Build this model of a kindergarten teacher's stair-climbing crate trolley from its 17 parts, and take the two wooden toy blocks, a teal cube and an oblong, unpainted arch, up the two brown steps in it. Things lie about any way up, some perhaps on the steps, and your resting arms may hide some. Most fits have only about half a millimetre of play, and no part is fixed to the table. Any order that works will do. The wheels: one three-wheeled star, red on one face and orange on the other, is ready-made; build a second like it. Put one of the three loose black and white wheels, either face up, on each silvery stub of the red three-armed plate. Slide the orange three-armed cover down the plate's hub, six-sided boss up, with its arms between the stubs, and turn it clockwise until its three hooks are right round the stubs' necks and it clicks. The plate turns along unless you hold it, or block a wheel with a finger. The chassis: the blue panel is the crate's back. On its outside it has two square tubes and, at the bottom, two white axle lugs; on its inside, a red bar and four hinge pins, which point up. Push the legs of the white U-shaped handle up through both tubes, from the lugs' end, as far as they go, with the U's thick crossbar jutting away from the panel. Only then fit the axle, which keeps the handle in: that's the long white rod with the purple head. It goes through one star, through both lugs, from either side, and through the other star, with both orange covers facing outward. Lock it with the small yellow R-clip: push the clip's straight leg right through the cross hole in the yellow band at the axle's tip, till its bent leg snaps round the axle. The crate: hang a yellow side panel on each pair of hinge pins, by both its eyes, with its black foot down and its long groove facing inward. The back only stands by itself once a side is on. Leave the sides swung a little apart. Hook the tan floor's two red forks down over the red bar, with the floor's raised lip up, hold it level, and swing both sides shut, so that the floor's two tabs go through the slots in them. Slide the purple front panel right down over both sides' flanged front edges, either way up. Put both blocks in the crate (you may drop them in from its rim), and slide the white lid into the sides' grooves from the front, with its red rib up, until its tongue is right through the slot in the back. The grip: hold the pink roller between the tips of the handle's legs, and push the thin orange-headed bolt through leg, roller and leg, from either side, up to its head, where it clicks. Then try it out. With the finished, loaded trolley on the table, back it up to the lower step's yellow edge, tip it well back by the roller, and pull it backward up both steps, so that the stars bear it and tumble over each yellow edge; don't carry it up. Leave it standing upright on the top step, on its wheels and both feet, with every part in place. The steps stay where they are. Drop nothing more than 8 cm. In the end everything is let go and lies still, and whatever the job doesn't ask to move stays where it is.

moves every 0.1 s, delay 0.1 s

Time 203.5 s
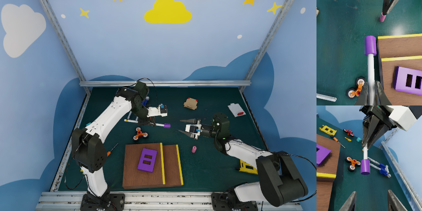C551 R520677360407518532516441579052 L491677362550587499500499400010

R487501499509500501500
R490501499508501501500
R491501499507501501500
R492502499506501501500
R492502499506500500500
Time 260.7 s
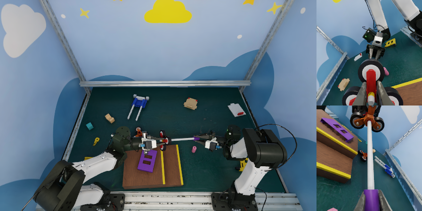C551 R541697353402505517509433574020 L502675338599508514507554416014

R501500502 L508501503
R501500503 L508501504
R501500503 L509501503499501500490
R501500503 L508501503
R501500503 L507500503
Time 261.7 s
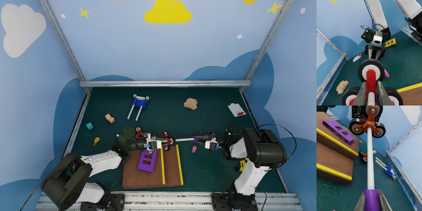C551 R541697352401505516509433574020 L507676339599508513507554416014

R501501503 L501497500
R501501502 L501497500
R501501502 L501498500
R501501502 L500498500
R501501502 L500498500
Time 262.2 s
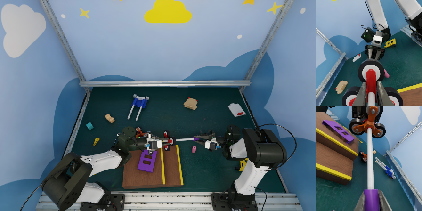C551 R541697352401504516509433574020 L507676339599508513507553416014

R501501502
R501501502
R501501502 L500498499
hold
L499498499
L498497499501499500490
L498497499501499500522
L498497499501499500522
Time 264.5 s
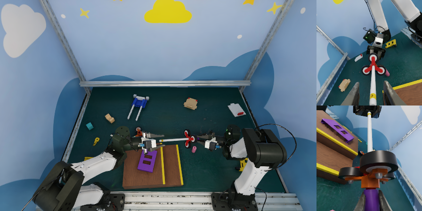C551 R541697353402505517509433574020 L501673338599507514508554416035

L494509497
L496509497
L497509498
L497509498
L497508498
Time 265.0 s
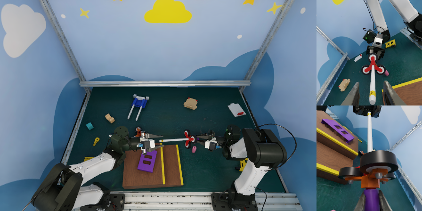C551 R541697353402505517509433574020 L500673337599507513508554416035

L497507499
L498504500
L499502500
hold
hold
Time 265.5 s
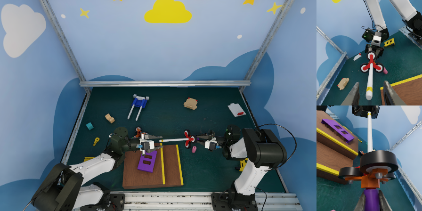C551 R541697353402505517509433574020 L500675337599508513507554416035

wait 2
R505501507502503500490
R510503513503505499490
R518505525506510499490
R525506535508514498490
R520504531508512498490
R523501534510514497490
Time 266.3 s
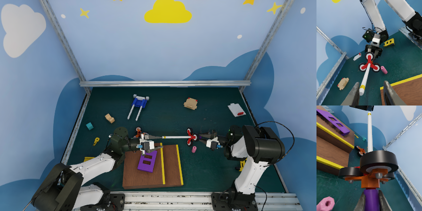C551 R547700359404505526516431570020 L500675337599508513507554416035

R526500535512515496490
R526501535510515496490
R530502536511517496490
R533502536512518495490
R531503533511516496490
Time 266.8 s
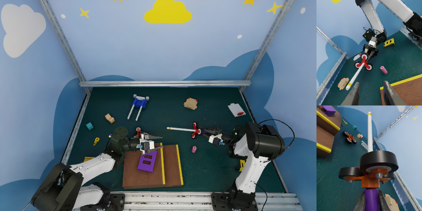C551 R556701368409505541523424561020 L500675337599508513507554416035

R521494519506510497490 L489500508497497501500
R510485504502503499490 L478500515495494502500
R497480488497497501490 L474499527492490502500
R488478476493492503490 L478496532490489502500
R487486476491491504490 L488493526492492501500
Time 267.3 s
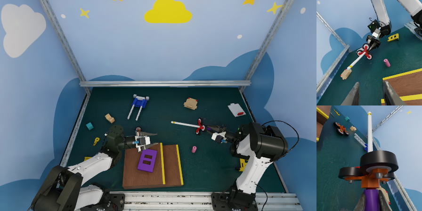C551 R559696368411504545526423559020 L492677345597512523515548413035

R487491476489491504490 L490494531491491501500
R486494475487490505490 L489498536488489501500
R486494475489491504490 L489499537488488501500
R490495483492493503490 L487499541488486501500
R494499491494496502490 L486500542488485501500
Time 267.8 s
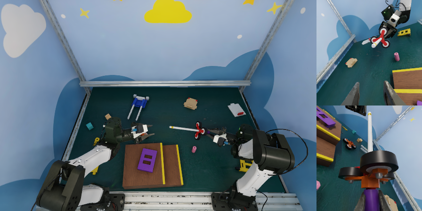C551 R555692360406504535522430568020 L488677356593517533525538411035

R497501495496498501490 L487501540489485501500
R497501497498498501490 L485502542489484501500
R497500497 L484503543489483501500
R498500498 L485502541490484501500
R498500498 L483503542490483501500
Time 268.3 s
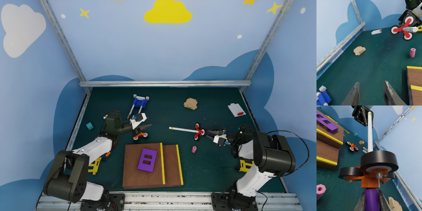C551 R554692359406504534522433571020 L483679370586524545538527412035

L482504543489483501500
L482504541490484501500
L480506541490483501500
L479508540490482501500
L480507538491483501500
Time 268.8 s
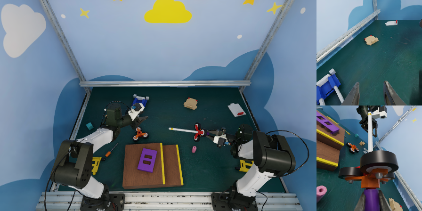C551 R554692359406504533522433571020 L477684384576533556553517417035

L478508540491483501500
L477509541491482501500
L477509539492483501500
L476511538492482501500
L474512537492482501500
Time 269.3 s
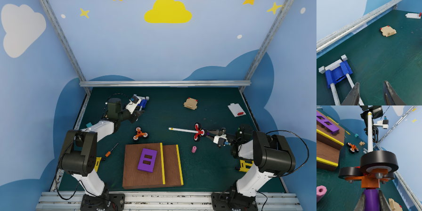C551 R554692359406504533522433571020 L470690397564542564568508427035

L475511537493483501500
L473512537493482501500
L473514537493482502500
L473514537493482502500
L473517537493482502500
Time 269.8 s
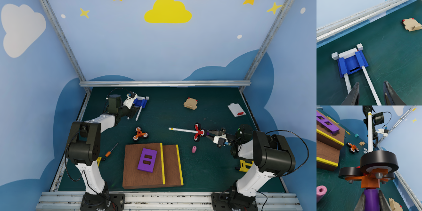C551 R554692359406504533522433571020 L460699411548552570581503442035

L473517535494483501500
L475517531494484501500
L479512526496486501500
L486509523497489501500
L491505521499492501500
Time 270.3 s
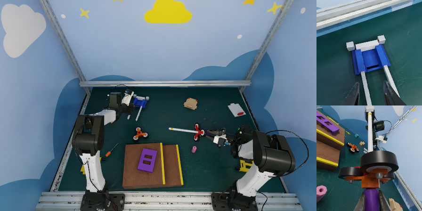C551 R554692359406504533522433571020 L453707420537559572589500455035

L494504520500493501500
L495503517500494501500
L496502515500495501500
L497500515501496500500
L498499515501496500500
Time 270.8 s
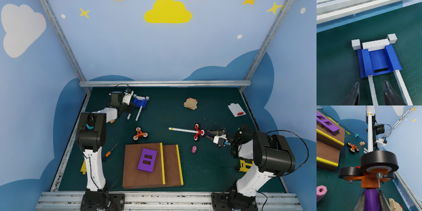C551 R554692359406504533522433571020 L452711424532562572591500459035

L498500514501496500500
L498499514501496500500
L499497511502496501500
L499495509502497501500
L500494508502498500500
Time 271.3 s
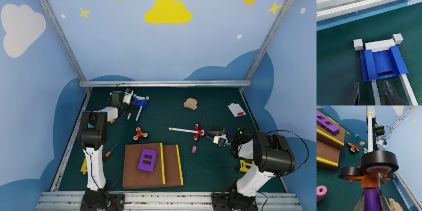C551 R554692359406504533522433571020 L451713426531562572592499461035

L501493508
L501493508
L501493508
L501494507
L501497504
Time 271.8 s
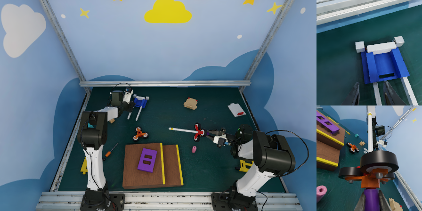C551 R554692359406504533522433571020 L451712428530561573593500462035

hold
hold
hold
hold
hold
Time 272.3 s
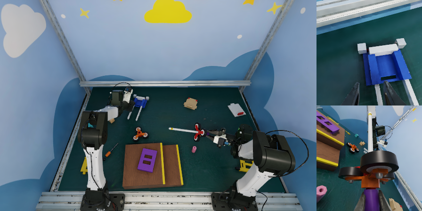C551 R554692359406504533522433571020 L450712428529561574593500463035

hold
L504503503499496501500
L507507507498492501500
L510511509498489501500
L511513508497490501500
L507512506497491501500
L501508507499493501500
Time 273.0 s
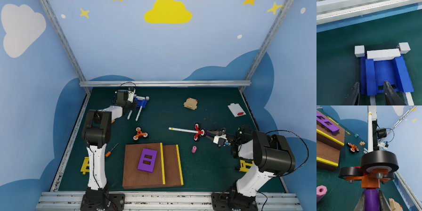C551 R554692359406504533522433571020 L454715432522563575596501472035

L498505507499495501500
L499505506500497500500
L501506506
L502507505
L503506505
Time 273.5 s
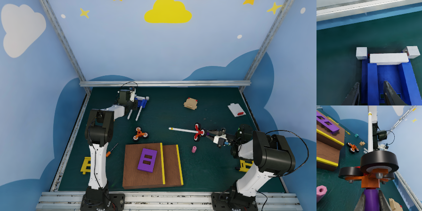C551 R554692359406504533522433571020 L454718434518563575597501476035

L503502503
L503500501
L503499500
L503500500
L503500500
L503500500
L502500500
hold
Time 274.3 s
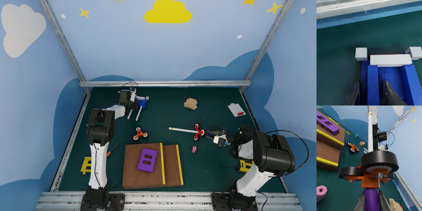C551 R554692359406504533522433571020 L454718435518563575597501476035

hold
hold
hold
L500500500500500500484
L500499500500500500484
L500499501500500500491
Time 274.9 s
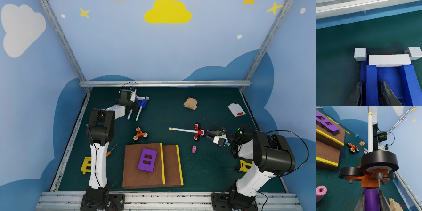C551 R554692359406504533522433571020 L454718435518563575597501476020

hold
hold
hold
L500500500500500500481
L500500500500500500482
L500501499500500500486
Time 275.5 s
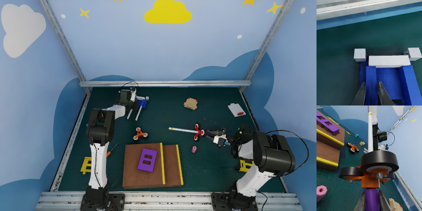C551 R554692359406504533522433571020 L455718435518563575597501476015

L500501499500500500486
L500501499500500500486
L500495499
L500489498
L500481498
L500474498
L500475498
L500475498
L500476498
L500476499
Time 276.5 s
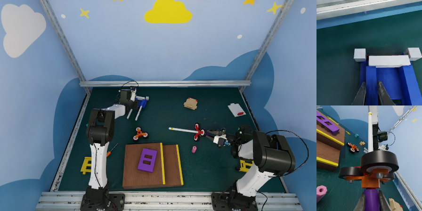C551 R554692359406504533522433571020 L454718435518565574597501476015

L500476499
L500476499
L501477500
L501478503504500500490
L501481505505500500490
